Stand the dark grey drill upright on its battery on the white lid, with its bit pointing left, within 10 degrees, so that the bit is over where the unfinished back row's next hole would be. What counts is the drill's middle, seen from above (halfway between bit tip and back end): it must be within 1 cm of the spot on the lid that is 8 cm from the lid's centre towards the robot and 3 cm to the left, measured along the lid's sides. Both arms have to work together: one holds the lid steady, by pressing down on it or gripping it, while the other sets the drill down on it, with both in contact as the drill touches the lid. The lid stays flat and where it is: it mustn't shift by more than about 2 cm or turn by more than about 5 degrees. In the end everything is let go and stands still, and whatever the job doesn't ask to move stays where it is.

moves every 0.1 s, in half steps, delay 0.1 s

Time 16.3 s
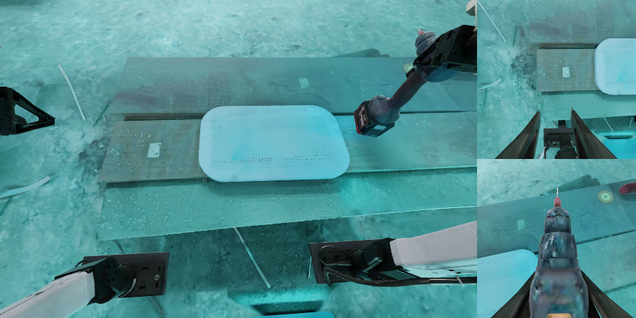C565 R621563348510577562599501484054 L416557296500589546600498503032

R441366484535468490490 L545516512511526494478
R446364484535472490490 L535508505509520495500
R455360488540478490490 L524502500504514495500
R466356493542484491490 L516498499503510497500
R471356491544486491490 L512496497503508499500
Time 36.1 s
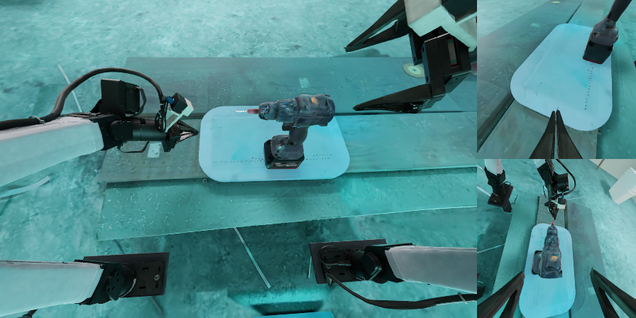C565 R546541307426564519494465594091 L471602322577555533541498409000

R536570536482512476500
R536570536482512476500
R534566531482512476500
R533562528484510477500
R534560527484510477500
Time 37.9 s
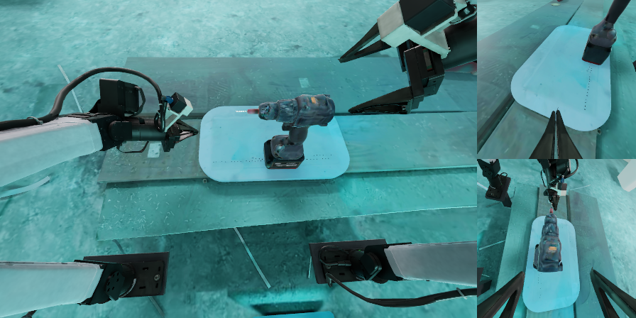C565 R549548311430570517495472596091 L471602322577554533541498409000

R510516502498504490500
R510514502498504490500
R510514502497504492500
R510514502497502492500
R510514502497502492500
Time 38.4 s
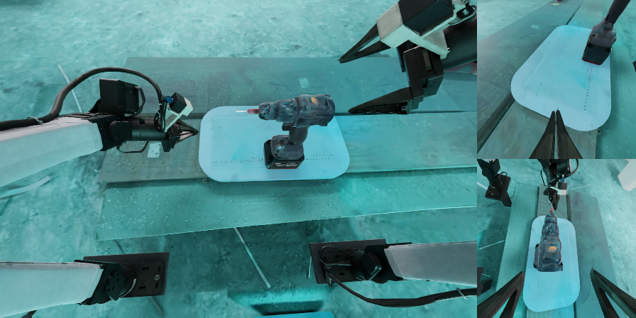C565 R549548311431570517495472596091 L471602322577554533541498409000

R509514504497502492500
R509514504499504493500
R511512505500504491500
R510512502497504492500
R510512502497502492500
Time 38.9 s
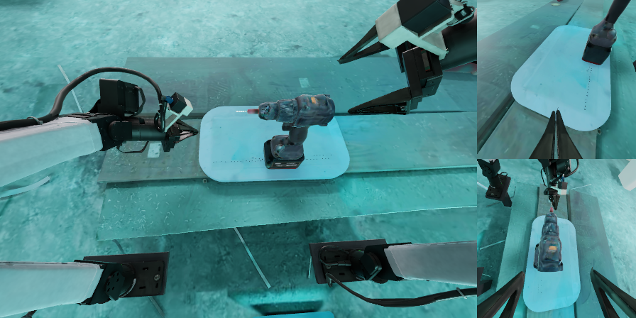C565 R549548311431570517495472596091 L471602322577554533541498409000

R510512502500502491500
R509510504500502491500
R510510502500504491500
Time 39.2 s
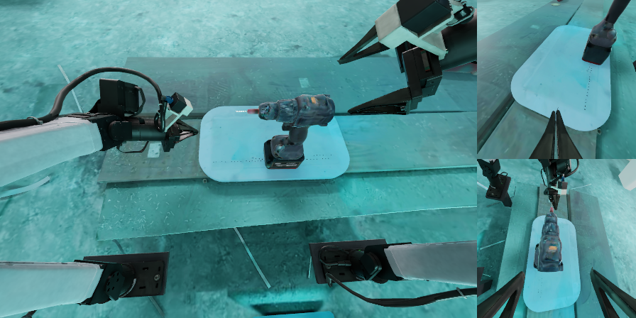C565 R549548311431570516495473596091 L471602322577554533541498409000

done
